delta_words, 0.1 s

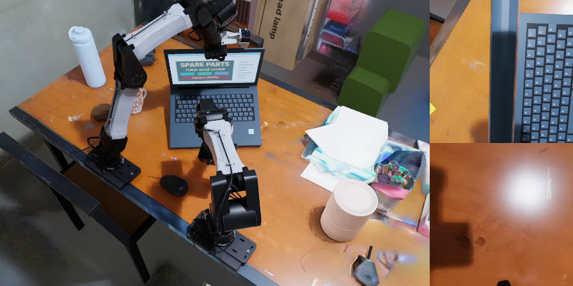R 21 879 638, 16 97 18, 95 -10 -30, 0. L 20 741 980, 28 90 32, 6 32 -95, 8. Camera 1014, 0 77 63, 100 0 0

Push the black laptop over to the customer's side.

R left 21 down 4 away 27 tipaway 3 ccw 1 L left 18 down 27 away 20 tipnear 2 ccw 11 tipleft 2 close 8
